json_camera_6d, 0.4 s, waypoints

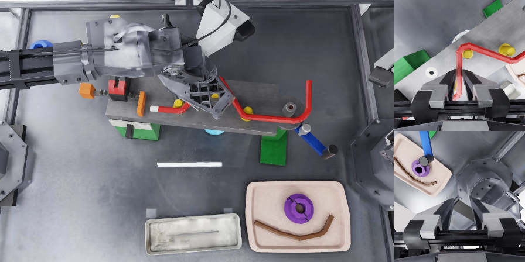R 332 16 571, 1 28 96, 76 -63 17, 28. L 3 -74 639, 16 12 98, 75 63 -20, 9. Camera 794, -1 -29 -96
{"right": {"position": [0.332, 0.016, 0.571], "rotation": [-0.651, -0.727, 0.218, 0.759, -0.627, 0.174], "gripper": 0.028}, "left": {"position": [0.003, -0.074, 0.639], "rotation": [0.639, -0.769, -0.010, 0.752, 0.628, -0.199], "gripper": 0.009}}

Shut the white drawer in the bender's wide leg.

{"right": {"position": [0.332, 0.016, 0.571], "rotation": [-0.650, -0.728, 0.218, 0.760, -0.626, 0.174], "gripper": 0.028}, "left": {"position": [0.004, -0.067, 0.661], "rotation": [0.649, -0.760, 0.009, 0.748, 0.637, -0.187], "gripper": 0.000}}
